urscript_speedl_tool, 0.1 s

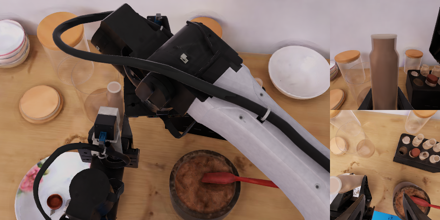R -16 539 317, -9 90 42, 100 6 8, 54. L -88 608 328, 10 0 99, 99 5 -10, 29. Camera 799, 0 88 48, 100 0 0

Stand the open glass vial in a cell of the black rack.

speedl(in_tool([0.010, 0.031, -0.012, -0.03, -0.04, 0.16]), a=5) # right
rq_move(106) # right
speedl(in_tool([-0.040, 0.127, -0.009, -0.02, 0.07, 0.08]), a=5) # left
rq_move(216) # left
